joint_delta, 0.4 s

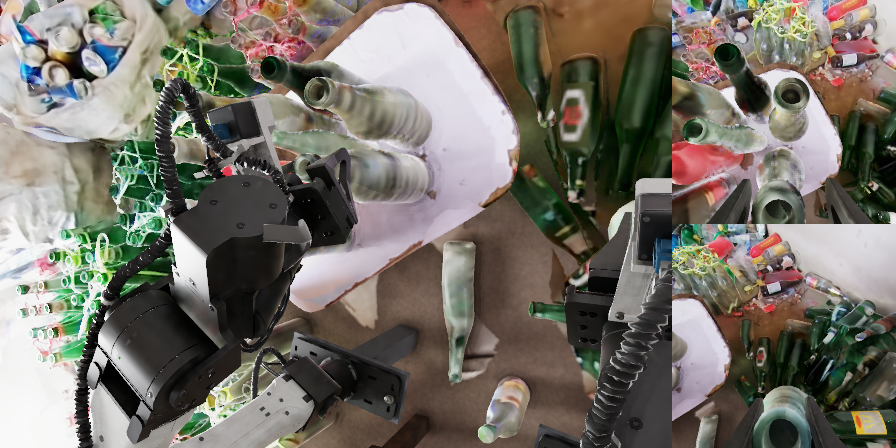R joints 7 65 65 -41 -1 -1, 331 -154 259, 75 12 -65, 16 -99 0, 30. L joints -22 79 85 -63 -25 -34, 333 141 268, 61 20 -76, 33 -94 1, 53. Camera 346 -132 694, -13 49 -86, 16 -85 -50

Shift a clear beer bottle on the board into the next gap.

R500500500500500500494 L459491595307502456501
